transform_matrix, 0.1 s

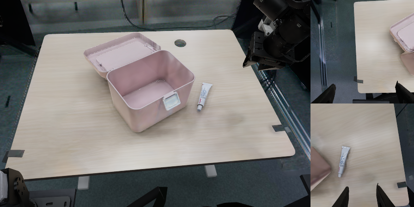R 308 -179 171, 34 6 -94, -19 -97 -13, 39. L 277 446 325, 49 0 -87, 1 -100 1, 92. Camera -119 136 566, 61 -8 -79, -7 -100 4
right matrix: 0.922 -0.191 0.337 0.308 -0.224 -0.973 0.059 -0.179 0.317 -0.130 -0.940 0.171; gripper: 0.039
left matrix: 0.870 0.006 0.493 0.277 0.009 -1.000 -0.004 0.446 0.493 0.008 -0.870 0.325; gripper: 0.092

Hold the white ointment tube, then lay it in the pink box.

right matrix: 0.898 -0.247 0.365 0.319 -0.290 -0.955 0.069 -0.153 0.331 -0.167 -0.929 0.167; gripper: 0.038
